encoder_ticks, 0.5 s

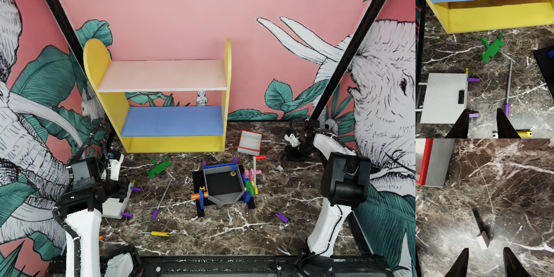R joints -11 117 90 -51 -20 -13, 432 -333 67, 23 28 -93, 11 -96 -26, 38. L joints 19 51 56 -58 16 20, 238 335 222, 64 -7 -77, -11 -99 1, 31. Camera -112 36 878, 64 0 -77, -1 -100 0
1921,3377,3069,1465,1825,1896,38,2267,2623,2683,1387,2228,2276,31

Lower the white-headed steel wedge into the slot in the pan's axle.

1905,3210,2824,1685,1812,1655,37,2267,2623,2683,1387,2228,2276,30
